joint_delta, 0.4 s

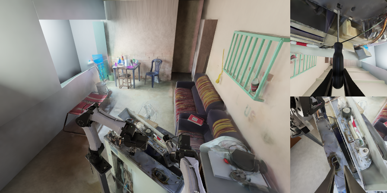R joints 31 69 55 -39 -24 -29, 229 -84 176, 23 63 -74, 93 -37 -3, 22. L joints -62 85 60 -66 -57 89, 244 165 169, 74 40 -53, -48 88 0, 24. Camera -233 -323 855, 66 57 -49, 66 -75 0

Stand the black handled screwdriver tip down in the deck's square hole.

R500500500500500500501 L497508477525498485476
